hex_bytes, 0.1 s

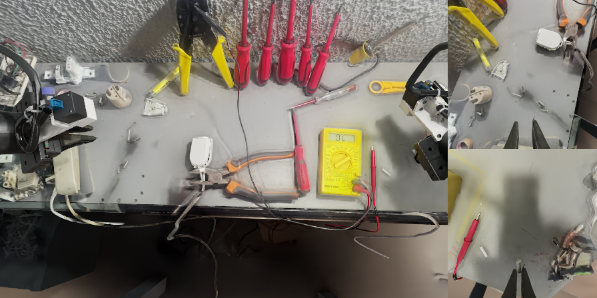R 320 564 104, -3 100 4, 90 1 43, 3. L -248 478 131, 55 81 19, 26 5 -96, 13. Camera 609, -5 98 21, 100 5 0

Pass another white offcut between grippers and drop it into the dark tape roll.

84479F7C584384E796FFF87D8578687E387B7FFDF2
